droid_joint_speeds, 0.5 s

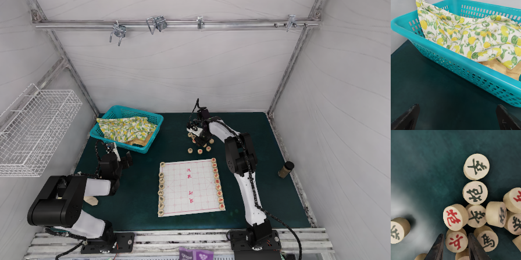R joints 20 138 112 -46 -11 -31, 495 -86 20, 22 28 -93, 80 -61 0, 29. L joints -1 89 21 43 -13 -7, 376 330 79, 88 21 -42, 24 -97 1, 93. Camera -127 -52 872, 64 -1 -77, -2 -100 0

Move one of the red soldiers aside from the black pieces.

[-0.01, 0.00, 0.00, 0.00, -0.01, 0.00, 0.78, 0.00, 0.00, 0.00, 0.00, 0.00, 0.00, 0.00]
